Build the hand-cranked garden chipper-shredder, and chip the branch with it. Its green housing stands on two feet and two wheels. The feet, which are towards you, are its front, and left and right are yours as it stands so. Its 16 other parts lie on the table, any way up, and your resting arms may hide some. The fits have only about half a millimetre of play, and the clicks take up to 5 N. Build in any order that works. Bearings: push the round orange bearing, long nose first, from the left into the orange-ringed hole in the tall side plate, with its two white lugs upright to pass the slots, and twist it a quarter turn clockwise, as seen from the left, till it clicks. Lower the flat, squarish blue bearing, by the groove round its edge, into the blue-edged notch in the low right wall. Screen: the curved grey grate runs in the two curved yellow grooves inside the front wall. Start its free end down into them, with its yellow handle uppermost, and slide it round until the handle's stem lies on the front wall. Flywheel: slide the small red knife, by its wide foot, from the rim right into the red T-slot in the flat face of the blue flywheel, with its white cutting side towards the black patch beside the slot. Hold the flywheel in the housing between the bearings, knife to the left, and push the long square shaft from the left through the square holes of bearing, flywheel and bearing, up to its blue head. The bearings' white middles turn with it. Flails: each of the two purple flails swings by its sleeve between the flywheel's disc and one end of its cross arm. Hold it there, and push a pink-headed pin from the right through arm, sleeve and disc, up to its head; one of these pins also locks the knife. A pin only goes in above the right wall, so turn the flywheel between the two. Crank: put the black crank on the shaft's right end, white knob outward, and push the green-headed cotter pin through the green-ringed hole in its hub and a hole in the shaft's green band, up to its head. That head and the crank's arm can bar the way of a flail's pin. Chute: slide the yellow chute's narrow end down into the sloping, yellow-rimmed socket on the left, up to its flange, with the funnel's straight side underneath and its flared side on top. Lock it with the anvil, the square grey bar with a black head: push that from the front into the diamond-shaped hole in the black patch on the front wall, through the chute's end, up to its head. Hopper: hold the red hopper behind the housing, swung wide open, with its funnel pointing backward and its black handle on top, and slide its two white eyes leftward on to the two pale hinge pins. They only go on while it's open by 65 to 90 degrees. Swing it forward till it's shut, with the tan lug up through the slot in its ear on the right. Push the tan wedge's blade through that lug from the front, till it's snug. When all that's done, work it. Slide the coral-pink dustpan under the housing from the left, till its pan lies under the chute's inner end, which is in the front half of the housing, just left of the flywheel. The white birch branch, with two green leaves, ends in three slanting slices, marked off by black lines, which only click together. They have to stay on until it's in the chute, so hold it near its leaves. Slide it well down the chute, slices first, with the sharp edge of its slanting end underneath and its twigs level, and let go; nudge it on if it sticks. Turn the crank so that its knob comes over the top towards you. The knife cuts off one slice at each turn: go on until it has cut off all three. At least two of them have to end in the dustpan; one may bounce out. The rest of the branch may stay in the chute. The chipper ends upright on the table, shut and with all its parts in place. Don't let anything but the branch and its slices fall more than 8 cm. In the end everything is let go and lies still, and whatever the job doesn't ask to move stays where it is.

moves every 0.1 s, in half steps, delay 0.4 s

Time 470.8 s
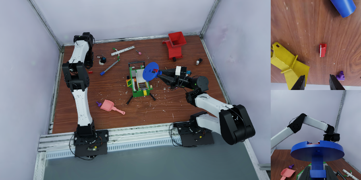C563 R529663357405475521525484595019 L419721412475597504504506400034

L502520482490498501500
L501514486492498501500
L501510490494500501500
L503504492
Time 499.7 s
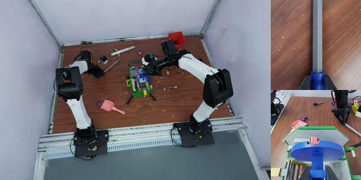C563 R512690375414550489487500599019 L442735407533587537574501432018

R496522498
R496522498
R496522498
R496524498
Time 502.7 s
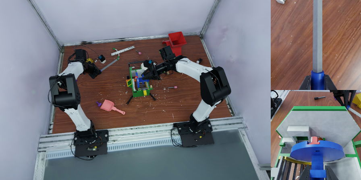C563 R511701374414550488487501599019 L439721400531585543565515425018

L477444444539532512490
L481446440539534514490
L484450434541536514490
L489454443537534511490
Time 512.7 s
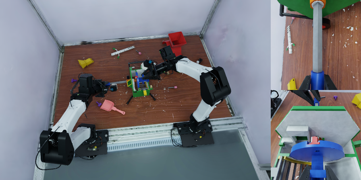C563 R511701374414550488487501599019 L461706368543561566510570429018

L514502505
L508500505
L504500504
L502500504
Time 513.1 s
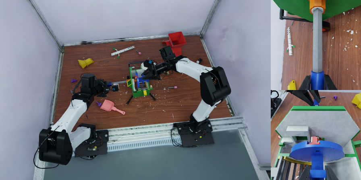C563 R511701374414550488487501599019 L463706368543561566510570429018

L502500504
L502500504
hold
hold
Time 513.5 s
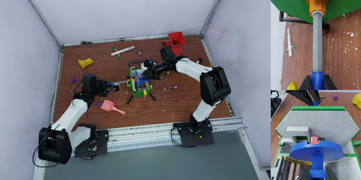C563 R511701374414550488487501599019 L464707369543561566511570429018

hold
hold
R498500500500500500509 L510496503500502498500
L520496506501504494500
L527494509503502494500
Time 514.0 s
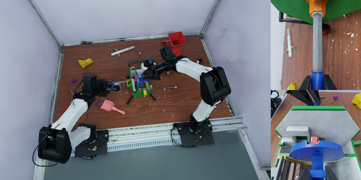C563 R511701374414550488487501599019 L464707369543561566510570429018

L531492509
L535490509
L535490509
L533490507
L530492505
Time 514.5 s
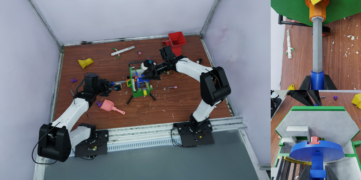C563 R511701374414550488487501599019 L467707370544561566511570429018

L522492504
L518492504500500498500
L518494504
L518494502
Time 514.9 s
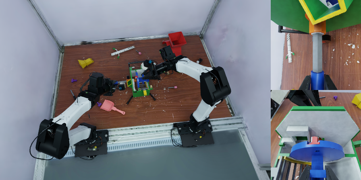C563 R511701374414550488487501599019 L473707370545560566510570429018

L518494502500502498500
L518494502
L520494502
L516494501
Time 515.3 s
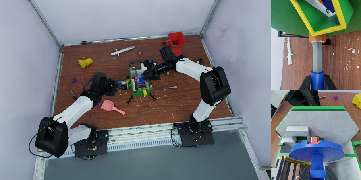C563 R511701375414550488487501599019 L475707371544560566511570429018

L510494501
L506496501
L506494501
L506494501
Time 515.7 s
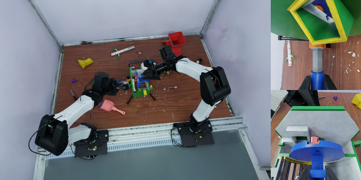C563 R511701375414550488487501599019 L477707371544560566510570429018

L504494500
L504494500
L504494500
L504496500
L504496500
L504496498
L504496500
L504496500
L504496500
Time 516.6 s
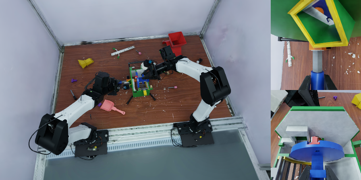C563 R511701375414550489487501599019 L478707371544561566511570429018

L504496498
L504496500
L502496500
L502496500
L512496501500504496500
L522496502500506496500
L530496503500506496500
L534496503503504494500
L528496503
L520498502
L516500503
L518498504
L514498503
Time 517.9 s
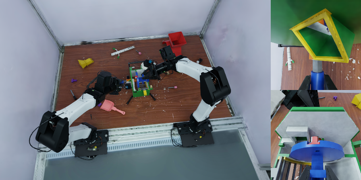C563 R511701375414550488487501599019 L482706371547560565510569429018

L512498503
L512500503
L510498503
L508500503
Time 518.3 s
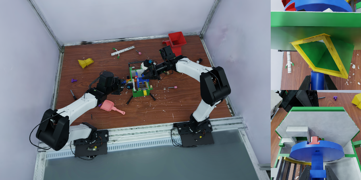C563 R511701375414550488487501599019 L484706372548559565510569429018

L506498503
L504498502
L504498502
L504498502
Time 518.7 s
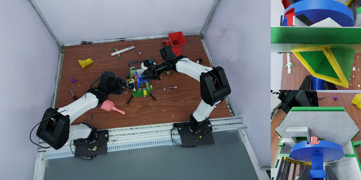C563 R511701375414550488487501599019 L485706372547560565510569429018

L504498502
L504498502
L504498502
L504498502
L504498502
L504498500
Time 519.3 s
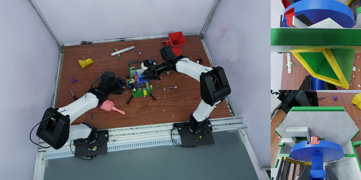C563 R511701375414550488487501599019 L485706372547560565510570429018

L504498500
R502500498500500500514 L502498500500502500490
R500500498500500500514
R500500496500498500509 L502500500500500500515
R501498494 L502500500500500500515
R501498494 L500500500500500500512
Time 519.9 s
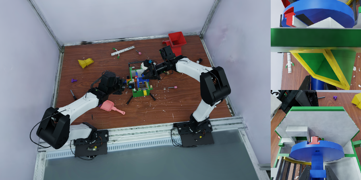C563 R511701375414550489488500599024 L485707372546560566511570429018

R501498494 L482508502496494504500
R501498494 L476514502495492506500
R501498494 L478514500495492506500
R498496496 L480514500495494506500
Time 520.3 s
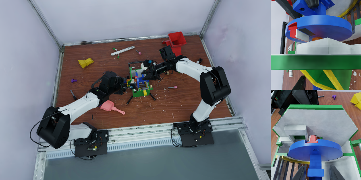C563 R511701375414551490488499599032 L488705372550557565510571430031

R498496496 L482514498495494506500
R498496498 L486510497497496506500
R498494500 L492508495
R498496500 L496504496
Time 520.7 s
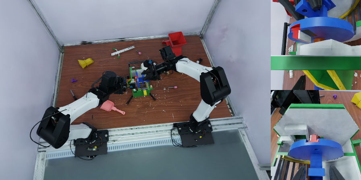C563 R511701375415551489487500599032 L488705372550557565510571430032

R498496500 L498502498
hold
hold
hold
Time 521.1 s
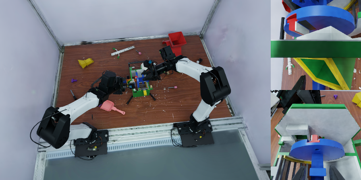C563 R511701374415551489487501599032 L486706372547559565510570429032

hold
hold
L500504498
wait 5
R506496503 L491486487
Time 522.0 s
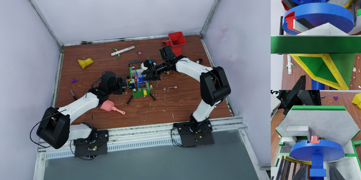C563 R511701374414550488487500599032 L486706372547560565510570429032

R510494503 L482474476
R514492501 L473464463496500496500
R520492502 L468466455493500493500
R522490500 L476468452483504486500
R522488498 L490464451476506480500
R520486496 L508458459472508473500
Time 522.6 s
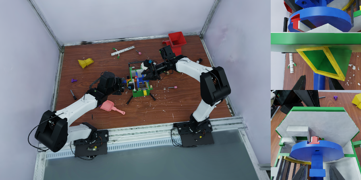C563 R512700375414550488487500599032 L484701370548556567511572432032

R520484496 L521444468473510467500
R526480496 L522444474477510468500
R534474497502500500500 L518452476478508472500
R556472499502502496500 L514470479484506480500
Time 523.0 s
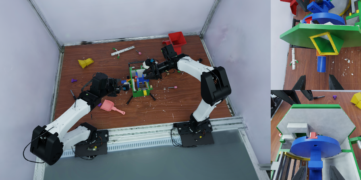C563 R514700376415551488487501599032 L481695363553556564515568428032

R577472497501502490500 L511480485487504487500
R577476493499502490500 L507486493491502491500
R582490485497500488500 L504486496495500493500
R586504478497500486500 L504484498496500496500
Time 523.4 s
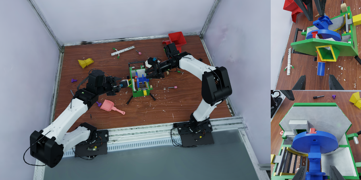C563 R519697377415551490488500599032 L483688361562554558521560422032

R595510476497500484500 L504484500
R570510478497500486500 L504486500
R568514476499498486500 L502494500
R574520477497498484500
